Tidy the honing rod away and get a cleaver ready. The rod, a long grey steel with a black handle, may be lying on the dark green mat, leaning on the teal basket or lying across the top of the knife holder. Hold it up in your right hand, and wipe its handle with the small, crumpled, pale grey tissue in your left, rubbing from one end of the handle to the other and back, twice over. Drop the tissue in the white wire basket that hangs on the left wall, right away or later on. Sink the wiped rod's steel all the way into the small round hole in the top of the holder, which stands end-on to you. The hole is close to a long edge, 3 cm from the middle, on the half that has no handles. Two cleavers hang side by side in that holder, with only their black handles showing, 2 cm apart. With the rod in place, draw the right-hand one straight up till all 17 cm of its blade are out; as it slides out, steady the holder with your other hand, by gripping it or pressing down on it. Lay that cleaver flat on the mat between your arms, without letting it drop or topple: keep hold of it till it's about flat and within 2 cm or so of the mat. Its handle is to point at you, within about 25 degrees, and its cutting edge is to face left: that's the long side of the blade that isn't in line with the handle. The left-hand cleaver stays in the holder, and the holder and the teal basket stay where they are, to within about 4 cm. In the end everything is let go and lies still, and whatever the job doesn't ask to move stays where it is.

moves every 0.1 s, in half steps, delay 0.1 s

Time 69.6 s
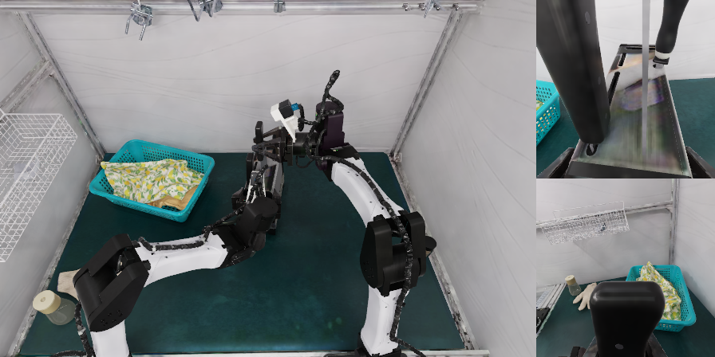C550 R489631387401508507508514599030 L492671381504525597600502496085

R516352469526500508490
R516378471522500509490
R514382476522500509490
R514394474524500509490
R514404474524500509490
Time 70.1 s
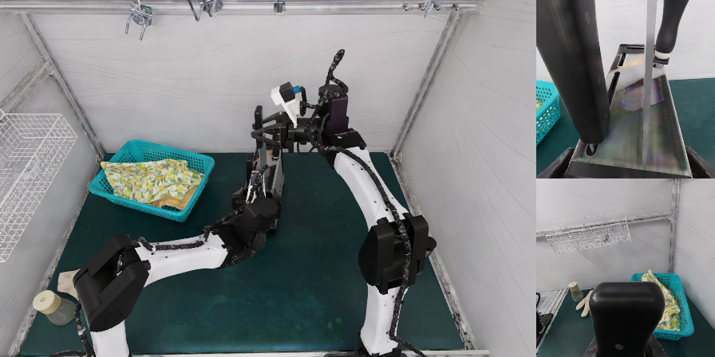C550 R489621387400507507508513599030 L492671381504525597600502496085

R516410473524500509490
R516412473524500509490
R516412473524500509490
R516412473524500509490
R514418474523500507490
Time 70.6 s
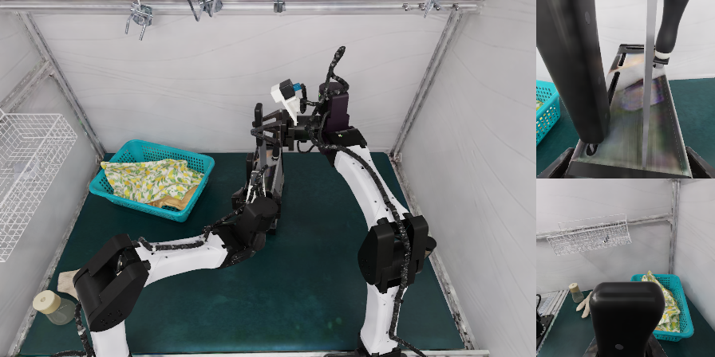C550 R489619386400506507507513599030 L492671381504525597600502496085

R512432476521500507490
R509448478519500505490
R508462485515502504490
R507474491512502502490
R506486497508504501490
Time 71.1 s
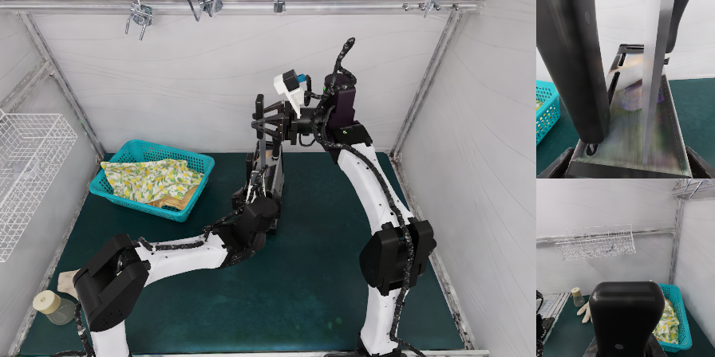C550 R490610383400503505505506600030 L492671381503525597600502496085

R503498506
R501504508
R501506508
R499506508
R499506506
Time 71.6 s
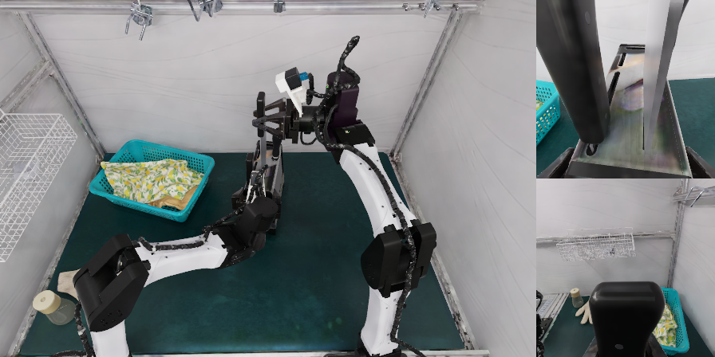C550 R490609382400502505505504600030 L492671381504525597600502496085

R499506506
R499506504
R499506504
R500506502
R500504502
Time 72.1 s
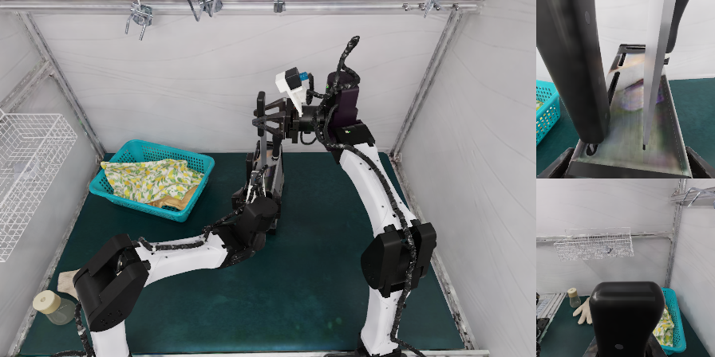C550 R490609383400503507507503600030 L492671381504525597600502496085

R500504502
R500504502 L500500498500500498514
R500504502 L500500498500500498508
R500504502 L500500500500500498506
R500504502 L506498497
R500504500 L506496497
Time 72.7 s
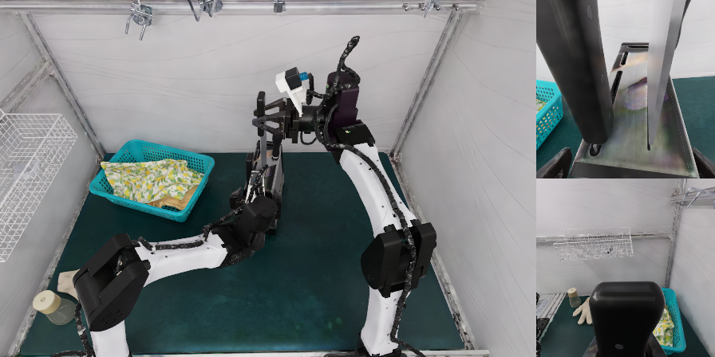C550 R490610383400503507507504600030 L491671381503525597600504496092

R498504500 L506496497
R498504500 L505496495
L505496493
L501494480
L499490466
L494484450499504496500
L493476442497504496500
R499502492 L478468451493510495500
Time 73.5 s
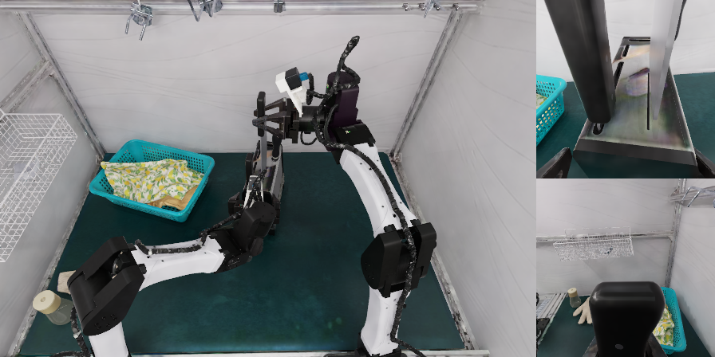C550 R490610383400503507507504600030 L490672375504527596600504495092

R501500482 L463464467489514494500
R502500463 L445464482486520490500
R505492443 L434466494486524488500
R506476432506500501490 L439474497486526490500
R504468420509498503490 L445482496487530492500
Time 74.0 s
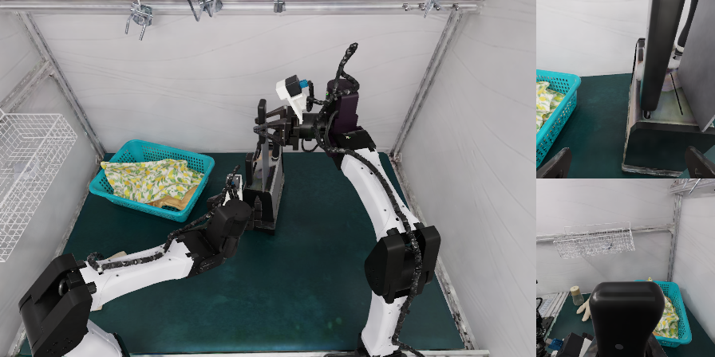C550 R492613378400504508508508599030 L475665372510533594599499490092

R500474419509498503490 L451486495489532494500
R497484417506498501490 L447490496491534493500
R490484421508500499490 L448486502493532493500
R480482424510502498490 L451484508497530492500
R474486425509502495490 L453482511499528494500
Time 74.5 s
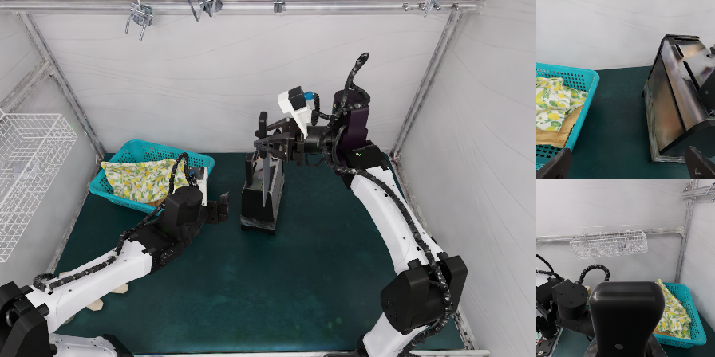C550 R491609363400504507507504600030 L457664374519539590598494482092

R480496450505502495490 L481488505499526496500
R477502453507504491490 L478484503503526495500
R468510452508506485490 L470478505505524495500
R459512442511508480490 L451474508507524493500
R467504446512504484490 L465468507509520495500
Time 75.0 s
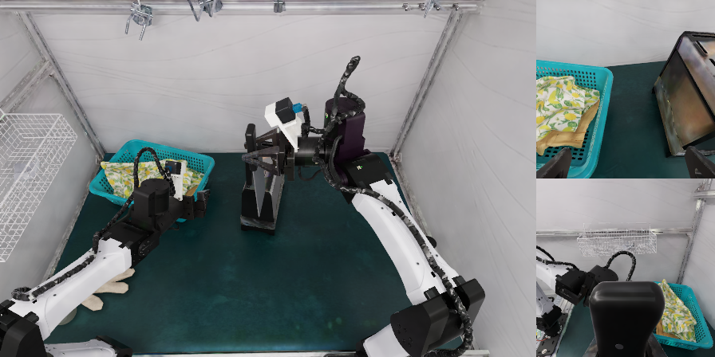C550 R484609351401511507507501600030 L443664378523541588597491479092

R477498441519504479490 L474470502509522495500
R482498436525504476490 L475472496509524495500
R482502434526502474490 L471470494511524494500
R475522431526496470490 L475468494512520496500
R473542443527492465490 L493468493512522496500
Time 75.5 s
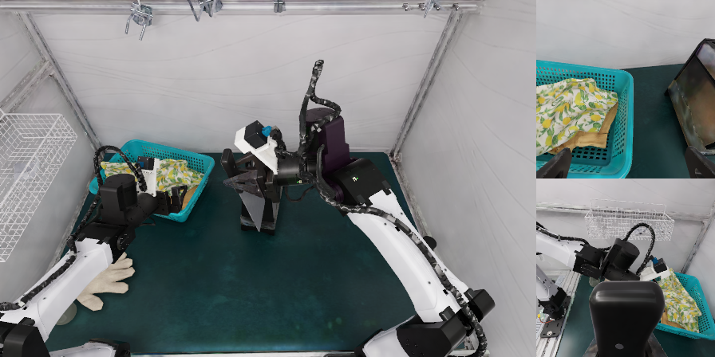C550 R478612338404526508505490599030 L430663379526539588596489476092

R478544465524494470490 L507472493512520498500
R473556480522492470490 L514474496510518498500
R462566492520490471490 L519476495510516498500
R453574495520486471490 L520476497510514498500
R448582494519482469490 L516476498510512498500
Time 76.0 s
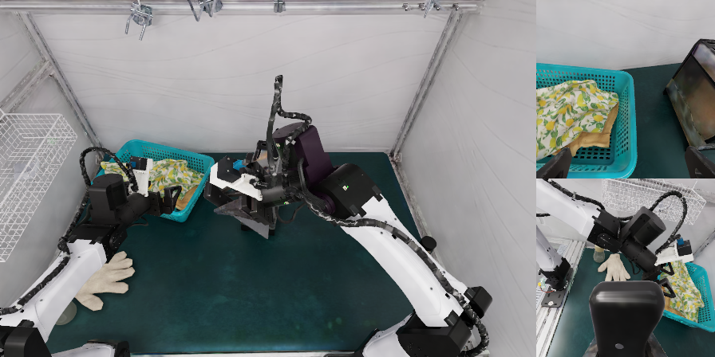C550 R472623330411545505495478597030 L429662378531539587595488472092

R452580493522480470490 L514474500510510498500
R458568490522480474490 L512476500510508498500
R459566484523478476490 L509480503508504499500
R460566480522476474490 L505482503508502499500
R465558481521478479490 L503486504
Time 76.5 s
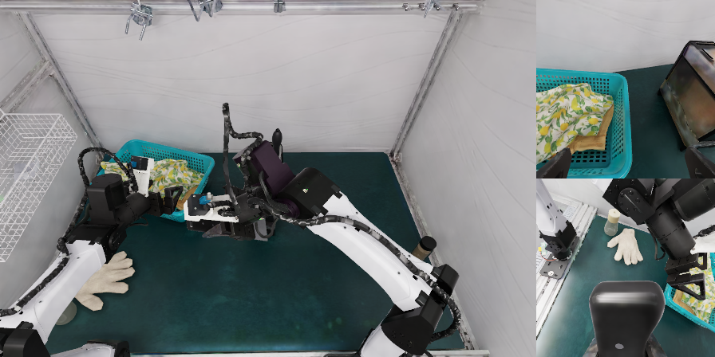C550 R465639327421562499477472593030 L431661378534537586594488468092

R466566479521476477490 L503490504
R468572477520474475490 L500494502
R472562478517476477490
R474570474518472475490
R475572471520470473490
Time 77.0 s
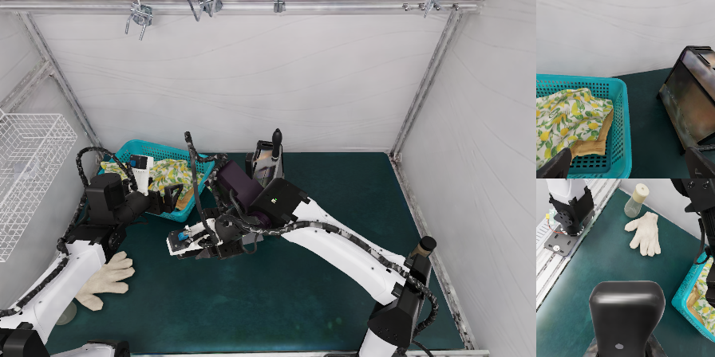C550 R460652321433574495458468585030 L431659378535535587594489467092

R480554477517474479490
R483560470517472477490
R487568468518468473490
R490554475515474479490
R489562467516470475490
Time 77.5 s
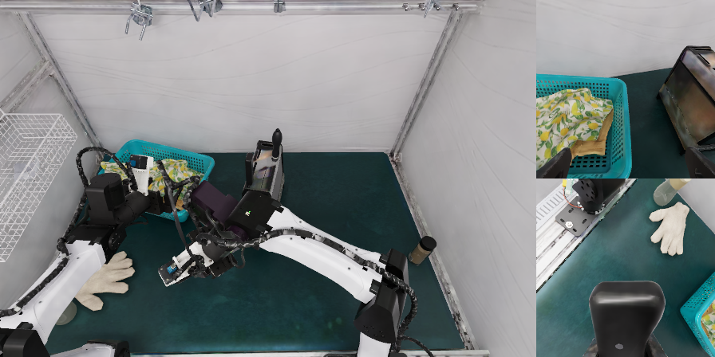C550 R458663315446584492439467572030 L431659378535535587594489467092

R495568466518468473490
R498576460519462467490
R499584454519458465490
R506584461521456462490
R513584468521456462490
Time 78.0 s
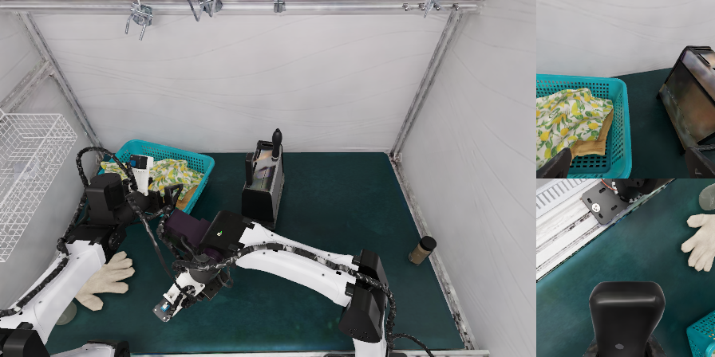C550 R456675307462592492420472552030 L431659378535535587594489467092

R519588491521456464490
R524594510519456465490
R523574517514466472490
R530578526512468470490
R538582537510470470490
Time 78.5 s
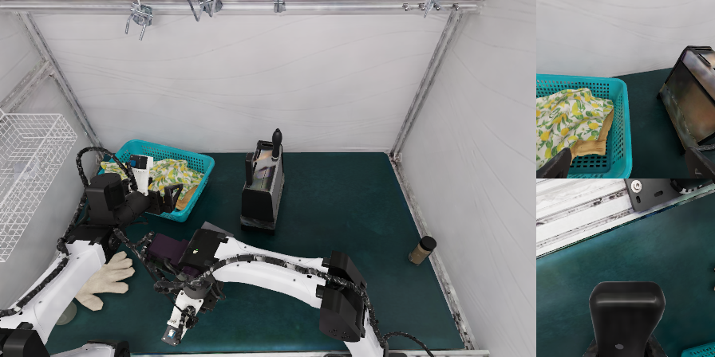C550 R457687307477597495406479529030 L431659378534535587594489467092

R543594546509468466490
R550604549507468465490
R552608547505466465490
R550602539503468467490
R547596529502470471490
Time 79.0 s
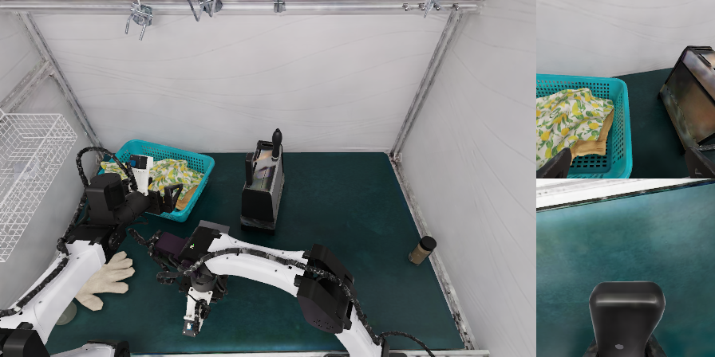C550 R461700316489599497401490513030 L431659378534535587594489467092

R542588522500476476490
R539580514499480478490
R535562507497486480490
R531558501497490480490
R530554497497492482490
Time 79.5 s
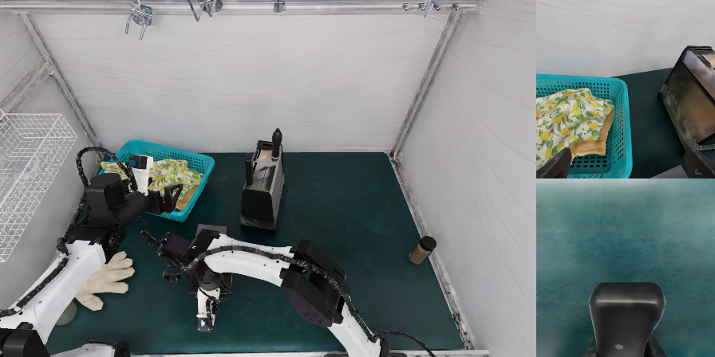C550 R464711321494600498400494501030 L431659378534535587594489467092

R531556493495494483490
R535556493495496481490
R533548493495498481490
R531546493495498483490
R533546493495500483490
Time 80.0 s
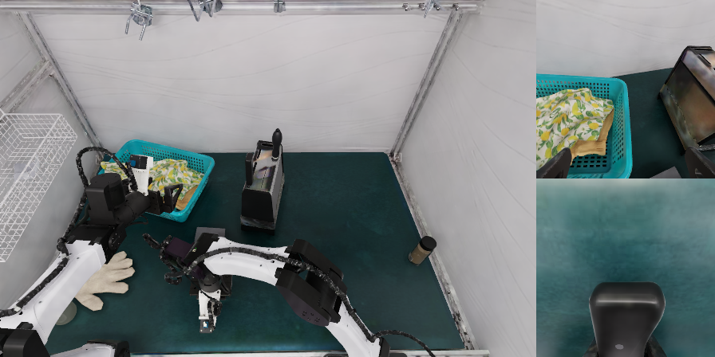C550 R463715321494600498400494499030 L431659378534535587594489467092

R535548493495500483490
R535548491495500481490
R535546491495500481490
R535540493495500483490
R535536491495500483490
